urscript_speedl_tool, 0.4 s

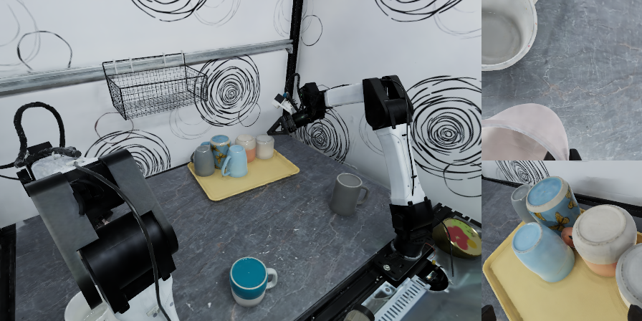R 120 458 922, -87 49 5, 28 39 88, 94. L -323 461 464, -3 87 50, 64 -36 67, 10. Camera 615, 0 54 84, 100 0 0

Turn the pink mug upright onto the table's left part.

speedl(in_tool([0.005, 0.180, -0.060, -0.49, 0.06, -0.72]), a=5) # right
rq_move(0) # right
speedl(in_tool([0.072, -0.140, 0.003, 0.66, 0.19, 0.17]), a=5) # left
rq_move(255) # left
